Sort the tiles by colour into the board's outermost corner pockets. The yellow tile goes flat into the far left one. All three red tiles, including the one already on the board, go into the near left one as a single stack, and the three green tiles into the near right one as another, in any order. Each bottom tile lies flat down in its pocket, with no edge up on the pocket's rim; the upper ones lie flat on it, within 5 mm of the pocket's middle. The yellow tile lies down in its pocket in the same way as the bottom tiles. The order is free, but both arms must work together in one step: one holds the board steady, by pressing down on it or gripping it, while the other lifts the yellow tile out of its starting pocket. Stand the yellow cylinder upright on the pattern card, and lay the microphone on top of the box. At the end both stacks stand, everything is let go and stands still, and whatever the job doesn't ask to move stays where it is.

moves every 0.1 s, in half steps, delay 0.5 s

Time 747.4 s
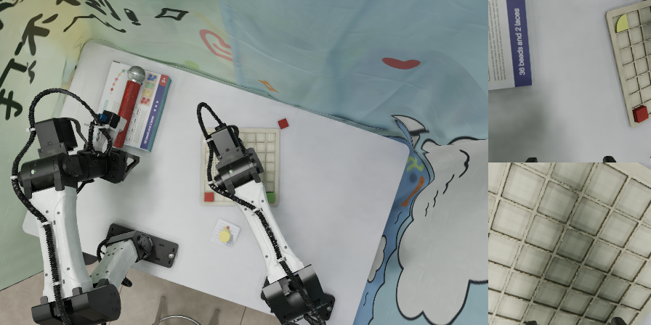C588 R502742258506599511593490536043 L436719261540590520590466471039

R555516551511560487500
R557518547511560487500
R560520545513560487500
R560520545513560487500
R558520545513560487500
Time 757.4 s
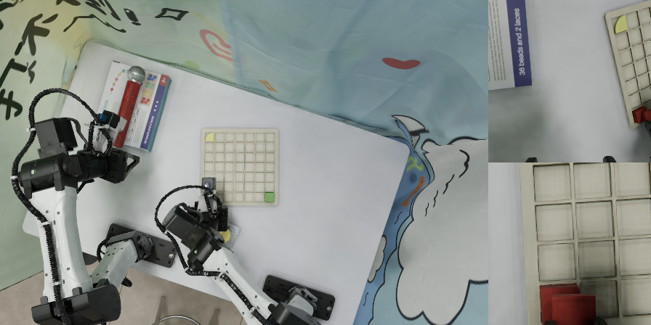C588 R480752232502590544600499496023 L436719261540590520590466471039

R490480507508498506500
R494484506506500504500
R498486504
R500488502
R502492502
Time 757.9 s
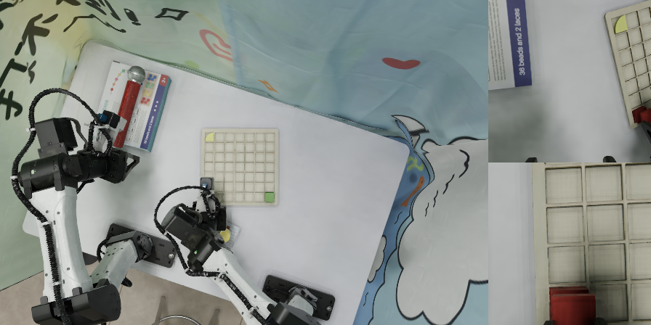C588 R478752233499589546600502498023 L436719261540590520590466471039

R502496502
hold
hold
hold
R502508498498500498500
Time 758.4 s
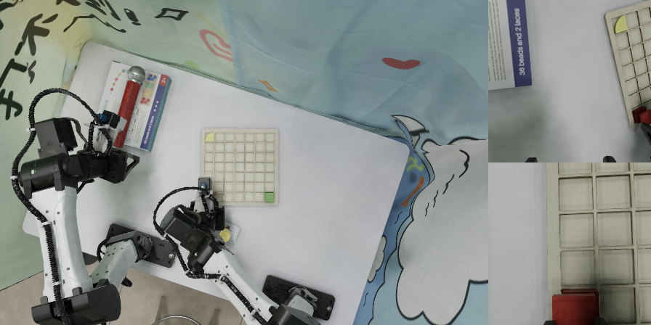C588 R477750233497588548600504499023 L436719261540590520590466471039

R502514496496498496500
R502520494494498494500
R502522494494498494500
R502528492492498494500
R504532492492498492500
R504532492492498492500
R504532492492498492500
R504530492492498492500
R504530492492498492500
R502524494494498494500
R500512496
R500504498
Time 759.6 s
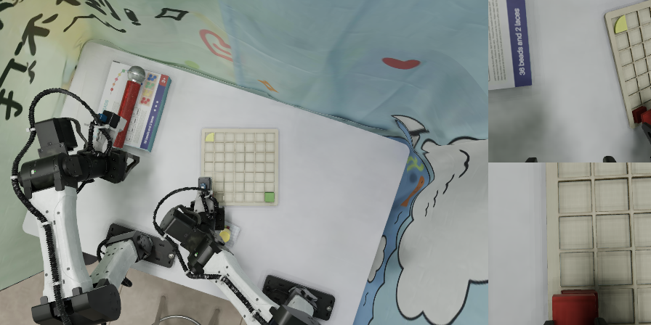C588 R477751233498588548600503499023 L436719261540590520590466471039

hold
hold
R500502498498500500514
R500502498498500500512
R500500498498500500507
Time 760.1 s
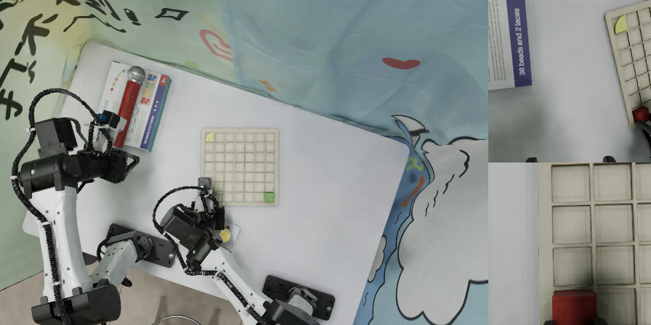C588 R478754233500589546600500499023 L436719261540590520590466471039

hold
hold
hold
R500482498
R500462498
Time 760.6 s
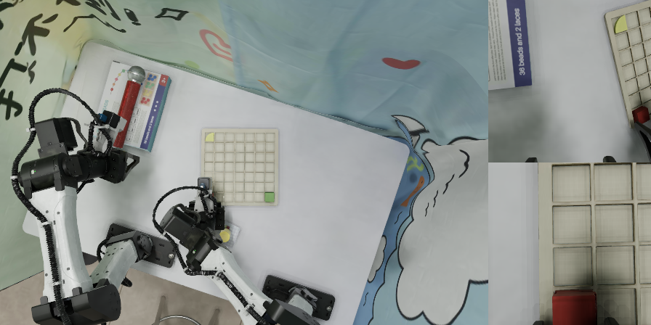C588 R478754233500589546600500500035 L436719261540590520590466471039

R507430490
R513402485
R521396475
R526400469502500506500
R528422468
R530440468
R524450473
R519452477
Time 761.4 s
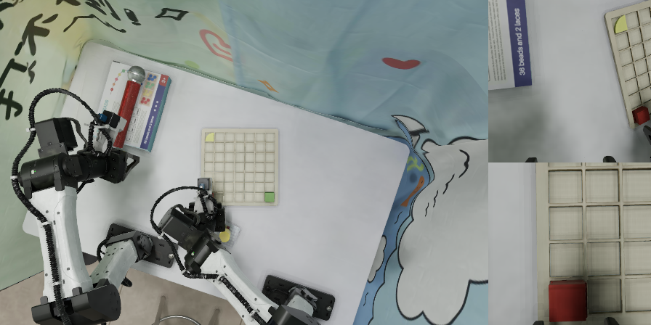C588 R479746231501589545600499500035 L436719261540590520590466471039

R511460485502502504500
R507466490504504506500
R502472496504504506500
R500472498504504508500
R500470500504504508500
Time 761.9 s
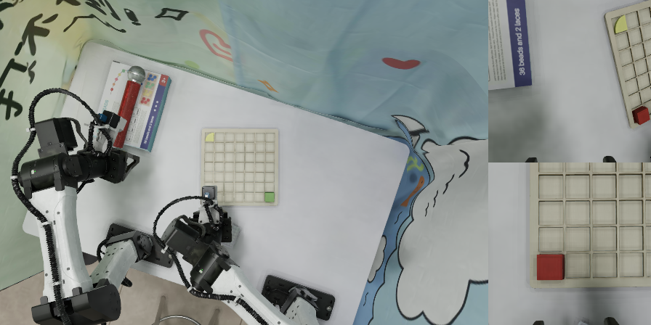C588 R483737227502590545600498501035 L436719261540590520590466471039

R500470500506504508500
R498474502504504508500
R498482502504502506500
R498492500
R500500500
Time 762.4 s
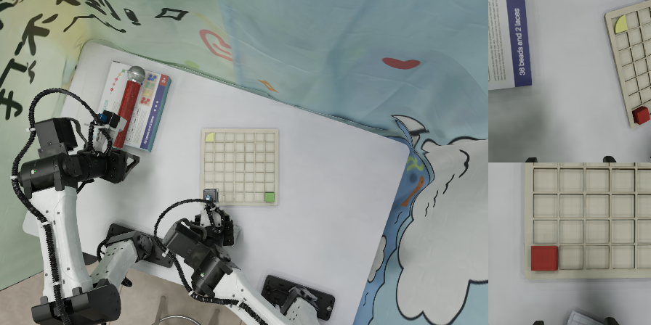C588 R484736225502590544600497502035 L436719261540590520590466471039

hold
hold
hold
hold
hold
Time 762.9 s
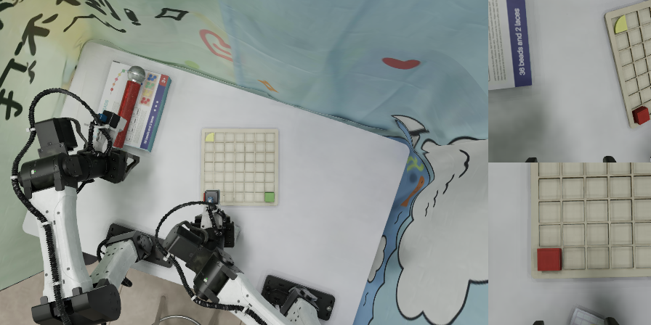C588 R484733225500589546600500500035 L436719261540590520590466471039

hold
hold
hold
hold
hold
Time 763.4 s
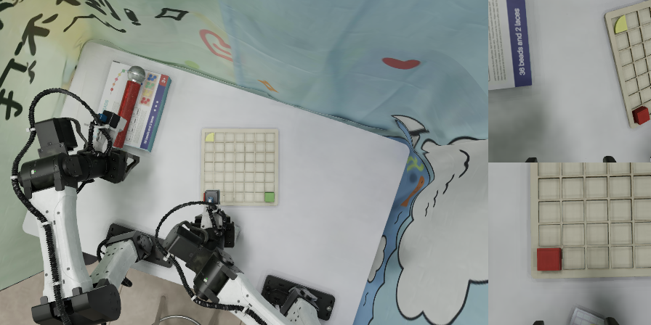C588 R484733225500589546600500500035 L436719261540590520590466471039

hold
hold
